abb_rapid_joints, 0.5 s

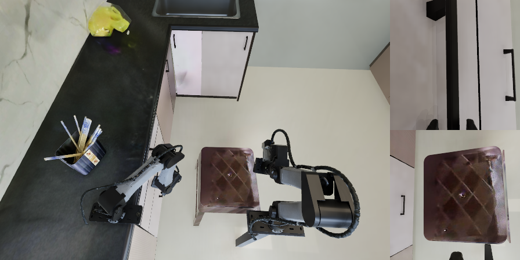R joints 1 77 14 5 -12 8, 253 -273 -5, 52 21 -83, 0 -97 -24, 0. L joints -37 189 73 34 -44 -24, 272 252 -350, 49 50 -71, -1 -82 -58, 24. Camera -158 -16 907, 54 4 -84, 6 -100 -1
T_ROB_R: MoveAbsJ [0.7,77.1,14.2,5.2,-11.7,7.9], vmax, fine, tool0;
T_ROB_R: g_MoveTo 0.0;
T_ROB_L: MoveAbsJ [-37.0,188.9,72.8,33.5,-43.9,-23.8], vmax, fine, tool0;
T_ROB_L: g_MoveTo 23.9;

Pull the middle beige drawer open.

T_ROB_L: MoveAbsJ [-38.3,188.8,73.9,31.2,-44.1,-25.6], vmax, fine, tool0;
T_ROB_L: g_MoveTo 0.0;
